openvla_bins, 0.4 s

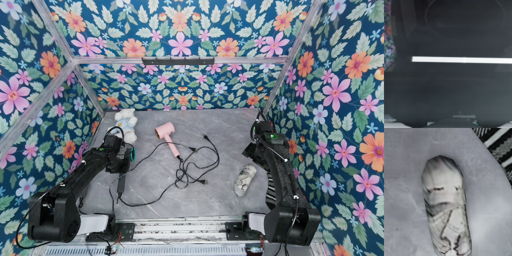R 299 153 771, 18 46 87, 72 54 -43, 89. L -348 207 858, -2 42 91, 100 -4 4, 34. Camera 883, 1 -62 -78

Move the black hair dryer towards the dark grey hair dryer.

128 128 128 128 128 128 239 113 141 139 128 136 136 0
